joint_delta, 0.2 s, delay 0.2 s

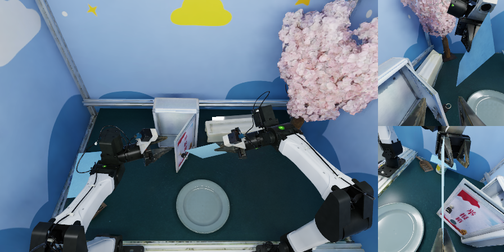R joints 17 88 77 -46 -62 -76, 290 -61 276, -1 92 -39, 93 16 34, 1. L joints -5 69 42 17 61 21, 310 126 282, 38 -92 -10, -91 -36 -19, 42. Camera -125 56 895, 64 -2 -76, -1 -100 1

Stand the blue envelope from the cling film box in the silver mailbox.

R500500500500502500499 L488528525602582490501
